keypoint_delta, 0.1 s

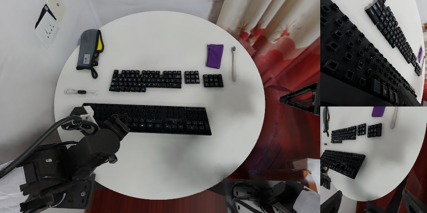R 320 369 159, -52 77 37, 84 54 6, 91. L -137 498 144, 23 66 72, 65 -65 39, 72. Camera 558, -2 93 38, 100 2 0

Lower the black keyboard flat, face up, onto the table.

R500500500497498500504503500 L501518494491495506493496505
